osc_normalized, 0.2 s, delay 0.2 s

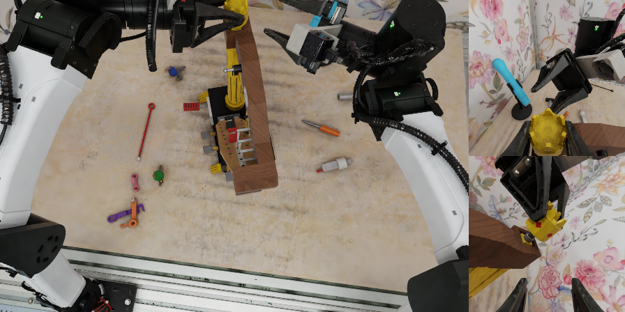R 491 -18 348, 31 95 1, 64 -22 74, 45. L 467 46 384, 29 -93 -25, -96 -29 0, 34. Camera 159 1 764, 25 4 -97, 13 -99 -1

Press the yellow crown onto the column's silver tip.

[0.000, 0.000, 0.000, 0.000, 0.000, 0.000, 0.02, 0.006, 0.010, 0.000, 0.000, 0.000, 0.000, 1.00]
